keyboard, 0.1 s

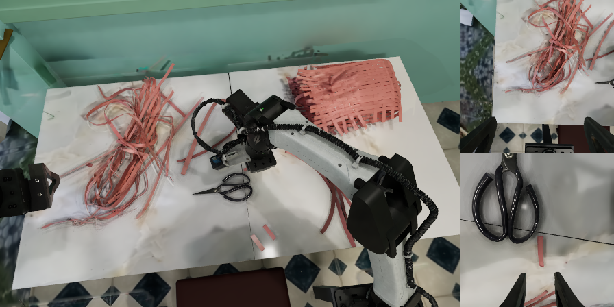R 61 698 285, -4 100 4, -32 -5 95, 31. L -343 448 143, -7 88 48, 99 1 13, 94. Camera 763, 0 92 40, 100 0 0

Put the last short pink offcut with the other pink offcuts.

R> f2 w2
